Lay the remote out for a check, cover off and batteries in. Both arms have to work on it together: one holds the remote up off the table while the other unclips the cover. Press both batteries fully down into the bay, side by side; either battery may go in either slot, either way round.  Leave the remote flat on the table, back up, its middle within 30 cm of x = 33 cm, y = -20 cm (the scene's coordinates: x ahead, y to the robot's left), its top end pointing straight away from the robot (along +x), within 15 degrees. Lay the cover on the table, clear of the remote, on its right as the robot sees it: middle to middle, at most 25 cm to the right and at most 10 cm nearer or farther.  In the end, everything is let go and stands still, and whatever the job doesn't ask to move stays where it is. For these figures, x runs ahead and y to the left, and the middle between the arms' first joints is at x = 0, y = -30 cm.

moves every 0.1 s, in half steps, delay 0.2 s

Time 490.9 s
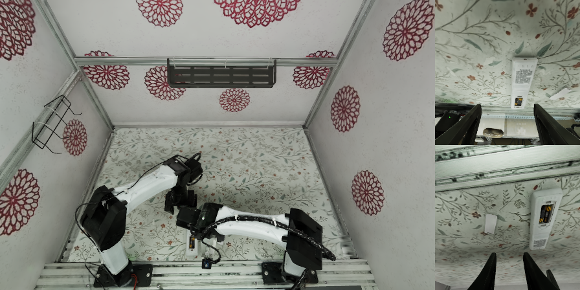C551 R500706310501599517400499509039 L471706331500598479600501505073

done
